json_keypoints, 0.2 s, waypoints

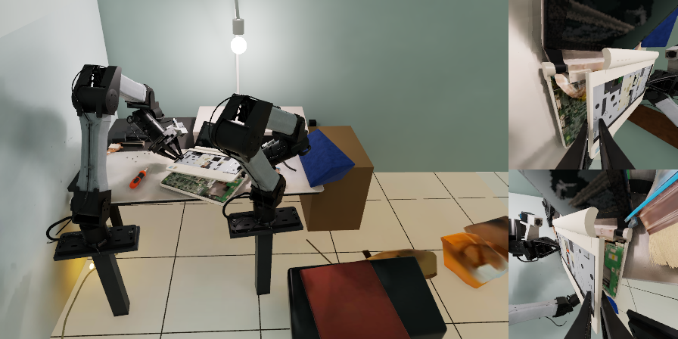R 147 -187 89, 44 66 -61, -37 -49 -79, 12. L 280 5 68, -40 -60 -69, -37 -58 73, 16. Camera -758 -60 725, 81 -15 -57, -18 -98 0
{"right": {"points": [94.4, -266.2, 162.1, 152.7, -178.9, 101.7, 140.9, -194.7, 76.1]}, "left": {"points": [328.3, 78.0, 150.7, 273.4, -4.9, 81.1, 286.6, 15.8, 55.2]}}

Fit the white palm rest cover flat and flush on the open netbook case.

{"right": {"points": [103.3, -260.4, 161.7, 157.7, -188.8, 81.0, 143.3, -204.9, 62.1]}, "left": {"points": [327.5, 76.5, 158.0, 272.6, -3.0, 85.1, 285.8, 16.0, 61.7]}}
